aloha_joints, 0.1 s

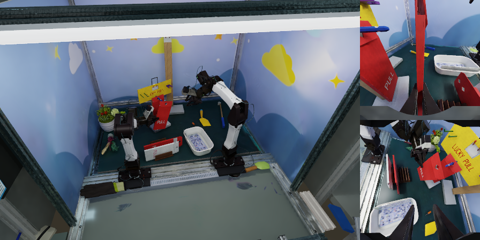R joints 24 87 102 -71 -33 -62, 277 -73 328, 21 69 -70, 96 -1 28, 38. L joints -4 86 38 21 64 25, 332 131 179, 34 -92 -19, -94 -34 -3, 9. Camera -795 143 1051, 77 -12 -62, -15 -99 0
[-0.068, 1.505, 0.667, 0.373, 1.111, 0.439, 0.09, 0.420, 1.523, 1.779, -1.241, -0.579, -1.075, 0.41]

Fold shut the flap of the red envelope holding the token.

[-0.044, 1.553, 0.704, 0.348, 1.045, 0.423, 0.00, 0.419, 1.529, 1.788, -1.237, -0.592, -1.080, 0.40]
